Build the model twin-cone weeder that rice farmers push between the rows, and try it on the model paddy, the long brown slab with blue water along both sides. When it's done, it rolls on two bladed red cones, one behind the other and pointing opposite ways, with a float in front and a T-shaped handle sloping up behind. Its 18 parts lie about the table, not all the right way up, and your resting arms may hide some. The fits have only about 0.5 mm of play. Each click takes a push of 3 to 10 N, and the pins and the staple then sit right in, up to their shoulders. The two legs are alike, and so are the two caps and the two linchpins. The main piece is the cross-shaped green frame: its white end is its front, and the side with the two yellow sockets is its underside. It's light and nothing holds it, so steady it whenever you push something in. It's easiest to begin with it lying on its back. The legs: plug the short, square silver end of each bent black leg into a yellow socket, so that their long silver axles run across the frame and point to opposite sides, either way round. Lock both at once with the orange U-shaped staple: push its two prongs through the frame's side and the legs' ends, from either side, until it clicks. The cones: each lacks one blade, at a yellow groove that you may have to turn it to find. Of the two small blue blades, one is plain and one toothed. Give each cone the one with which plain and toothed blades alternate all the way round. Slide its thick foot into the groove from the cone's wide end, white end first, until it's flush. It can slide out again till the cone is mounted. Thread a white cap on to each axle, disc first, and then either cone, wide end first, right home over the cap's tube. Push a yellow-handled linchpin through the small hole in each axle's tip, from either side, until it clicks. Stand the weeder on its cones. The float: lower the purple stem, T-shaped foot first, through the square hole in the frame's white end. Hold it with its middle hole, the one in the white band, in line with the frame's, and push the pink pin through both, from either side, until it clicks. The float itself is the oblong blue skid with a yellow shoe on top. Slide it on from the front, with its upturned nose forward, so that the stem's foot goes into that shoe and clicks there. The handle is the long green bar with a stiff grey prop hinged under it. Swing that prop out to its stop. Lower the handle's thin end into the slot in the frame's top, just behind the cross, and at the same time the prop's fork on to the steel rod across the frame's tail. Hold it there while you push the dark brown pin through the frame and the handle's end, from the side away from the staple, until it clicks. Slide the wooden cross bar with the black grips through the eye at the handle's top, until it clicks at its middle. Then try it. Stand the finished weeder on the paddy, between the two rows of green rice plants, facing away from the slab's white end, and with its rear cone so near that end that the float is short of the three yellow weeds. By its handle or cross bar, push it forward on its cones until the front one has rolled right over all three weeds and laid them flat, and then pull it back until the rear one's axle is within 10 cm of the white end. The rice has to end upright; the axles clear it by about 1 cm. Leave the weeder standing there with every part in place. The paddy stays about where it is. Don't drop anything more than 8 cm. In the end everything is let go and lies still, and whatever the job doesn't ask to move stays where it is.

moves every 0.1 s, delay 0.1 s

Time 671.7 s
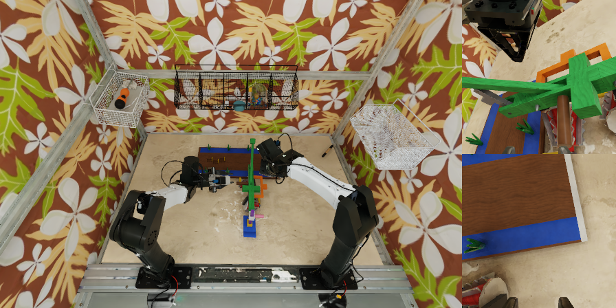C551 R547686379508584554598503481028 L503681363594523525508555417031

R543479527516509497500 L501493507484497492500
R545479529516509496500 L501492507484497492511
R546479529516509496500 L501490508484497491511
R543478527515509496500 L501491507485497492506
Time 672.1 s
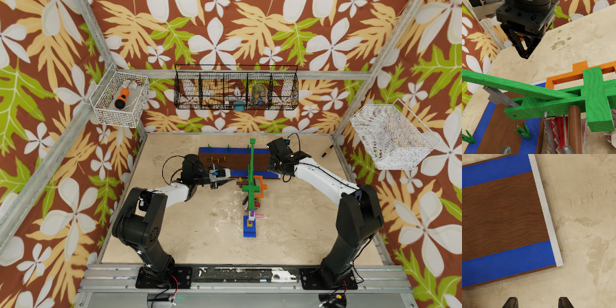C551 R558689385513581557597503474028 L504679366595520526515542411042

R546479528516510496500 L501492508485498492500
R546481528516510495500 L501491508484498492500
R544484526515510495500 L501492508486498492500
R546485527514511494500 L501492507485498492500
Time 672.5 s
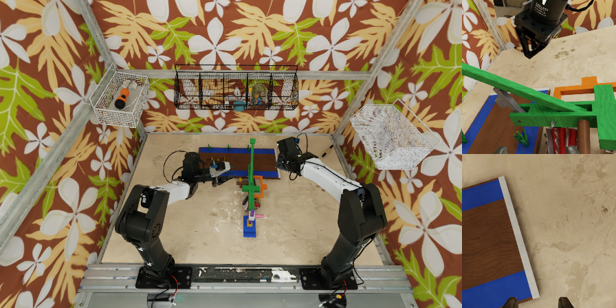C551 R570691391519577561594504467028 L505677369595516526521529406042

R547488528514511493500 L501492508485498491500
R546492526512510493500 L501492508486498492500
R548498525511511492500 L501491508486499492500
R548500526510511492500 L502491508485499492500
